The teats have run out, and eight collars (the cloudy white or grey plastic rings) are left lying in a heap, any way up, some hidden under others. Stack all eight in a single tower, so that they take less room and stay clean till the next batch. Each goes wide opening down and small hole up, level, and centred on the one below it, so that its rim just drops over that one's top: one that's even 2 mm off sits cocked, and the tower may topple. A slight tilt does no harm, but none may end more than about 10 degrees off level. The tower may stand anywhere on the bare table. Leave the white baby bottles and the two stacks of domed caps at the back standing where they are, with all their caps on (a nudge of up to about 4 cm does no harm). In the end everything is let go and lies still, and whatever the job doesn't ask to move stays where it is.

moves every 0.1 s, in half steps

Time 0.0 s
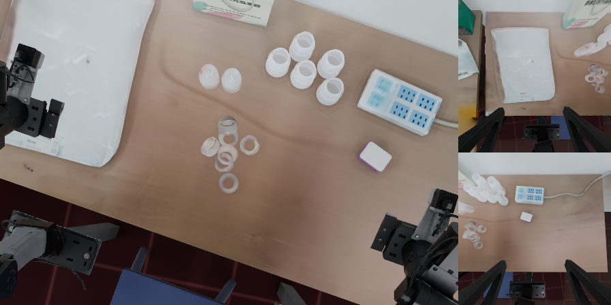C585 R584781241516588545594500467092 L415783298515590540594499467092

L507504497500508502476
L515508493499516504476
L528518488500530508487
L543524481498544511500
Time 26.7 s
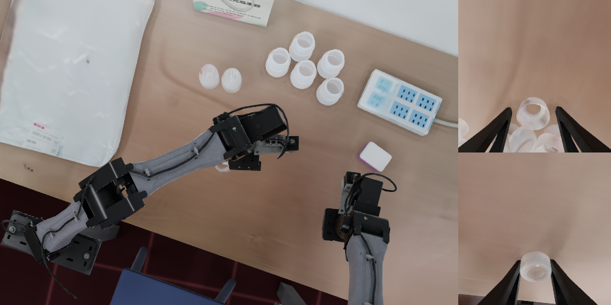C585 R564853238500600500599500488044 L515852282519598502498502400069

R500496502502500500517 L500498500500500500464
R500496502502500500512 L500498500500500500480
R500496502 L500500500500500500490
R500496502 L500498500500500500490
R500496502 L500500500500500500490
R500488502 L502490500
R500478502 L502482500
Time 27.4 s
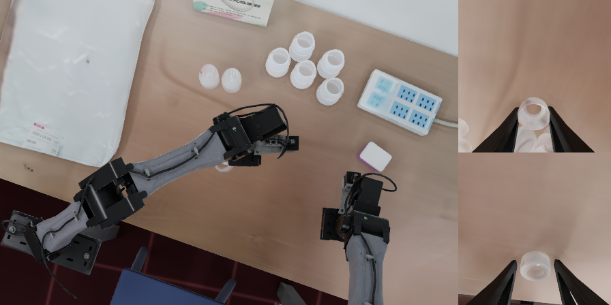C585 R564853239500600501599500488059 L515852282519598502498502400044

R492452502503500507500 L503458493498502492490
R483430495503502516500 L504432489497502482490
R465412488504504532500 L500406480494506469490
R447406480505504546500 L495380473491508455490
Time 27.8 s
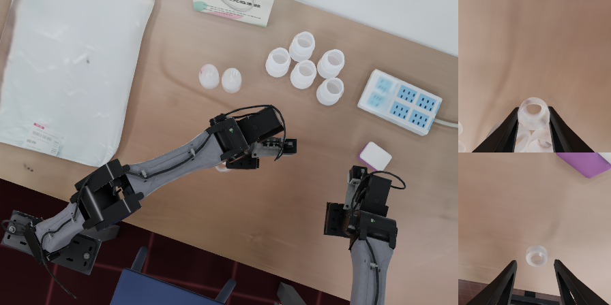C585 R564842242495600508599506486059 L513849279523597497496498400044

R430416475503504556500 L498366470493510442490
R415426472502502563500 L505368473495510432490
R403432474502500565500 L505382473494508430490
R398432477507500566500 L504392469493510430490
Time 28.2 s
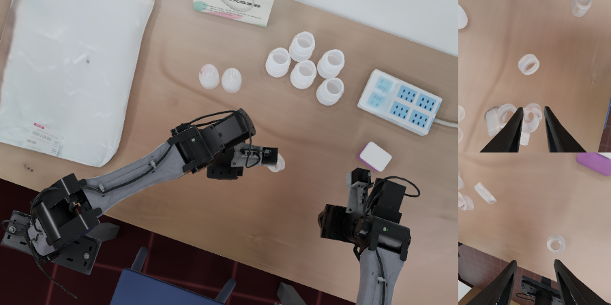C585 R557833242474596512595527483059 L510837272542590490492493401034

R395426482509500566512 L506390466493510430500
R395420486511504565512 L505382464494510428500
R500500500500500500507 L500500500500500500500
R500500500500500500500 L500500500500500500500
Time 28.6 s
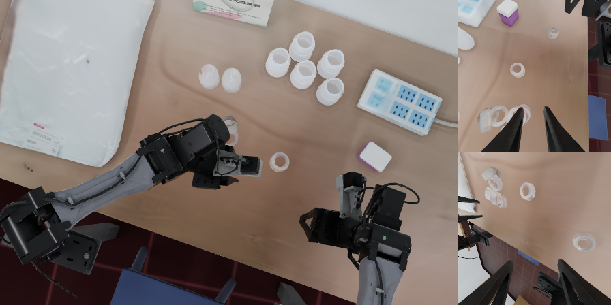C585 R548826241456588517587547484071 L508830267560579484486490401033

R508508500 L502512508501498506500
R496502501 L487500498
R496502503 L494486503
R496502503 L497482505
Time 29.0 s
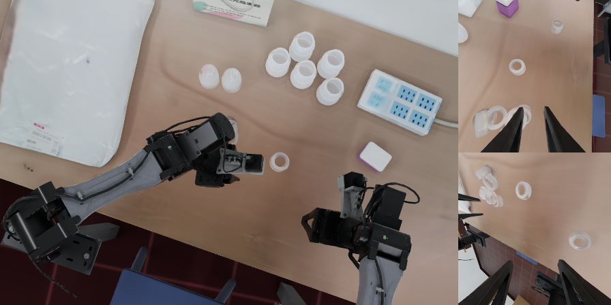C585 R548826241457589516588546484071 L507833267557580483487488402033

R496502503 L497482505
R498502502 L497482505
R498502502 L497484505
L497482505
L499484504
L501488504
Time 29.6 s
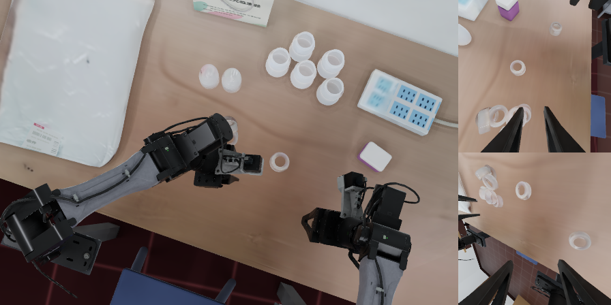C585 R548826241457589516587546483071 L507831266558580484487490401033

L501498504
L501502504
R496498501
hold
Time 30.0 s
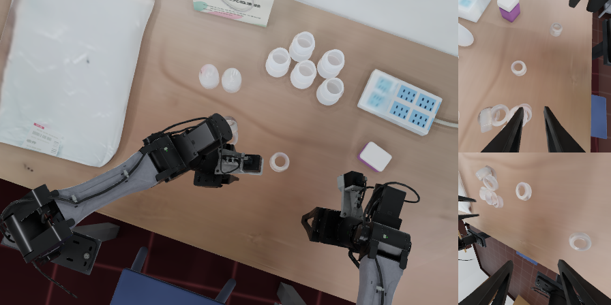C585 R548826241457589516587546484071 L507831267558580484487490401033

hold
hold
hold
R491504514498496492500 L488500502500494502533
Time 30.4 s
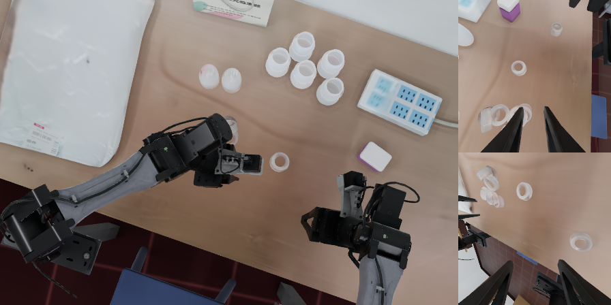C585 R548826241456588516587546484071 L507831267558580485487491401040

R483508530495494487500 L474496505500488502533
R473518552491492477500 L453490509501482504518
R475524568490496467500 L441478513501474504500
R481528569489500463500 L441474520500472502500
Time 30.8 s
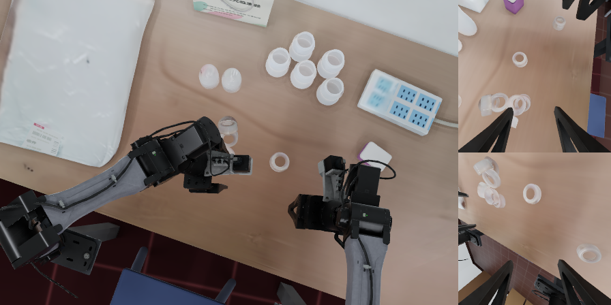C585 R542828247459591509590541491071 L501831267557581488492491401065

R483530571490502461500 L435478521501470504500
R487534572490504461500 L428486518497472507500
R486536574490502461500 L420490518498470509500
R496528554494506467500 L439494512496478509500
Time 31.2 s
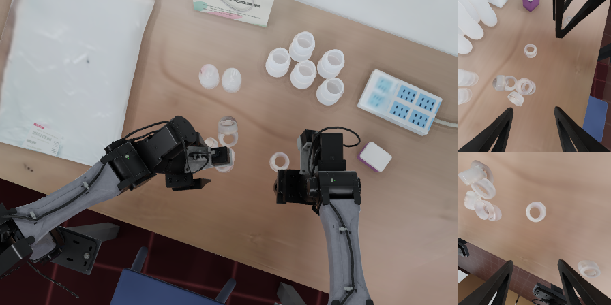C585 R535834260474596502596526495071 L490826270558581498506494400065

R495526550494504467500 L432494509496478509500
R494526552493504463500 L422494509496476511500
R486532562490500461500 L404494510494472511500
R490532541487500464500 L401488513496470511500
